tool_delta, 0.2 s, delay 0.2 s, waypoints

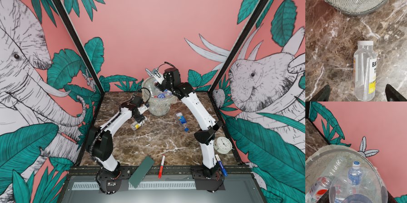R 45 497 592, -40 41 82, 65 -50 57, 60. L -107 757 465, 8 93 36, 66 22 -72, 74. Camera 890, 0 78 63, 100 0 0

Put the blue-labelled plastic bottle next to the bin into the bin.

R509510498497505509494 L486512524497492501501
